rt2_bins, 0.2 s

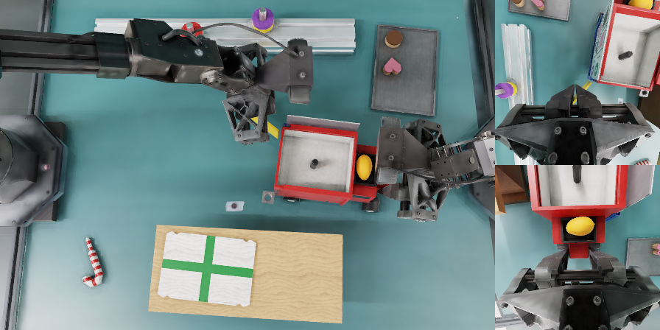R -16 -209 49, 5 40 -92, 99 -13 0, 40. L 98 -19 78, 2 -42 -91, -100 -3 -1, 0. Camera -167 -9 796, 23 4 -97, 1 -100 -4

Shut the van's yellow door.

0 128 128 128 128 128 128 172 128 128 128 128 128 128 255
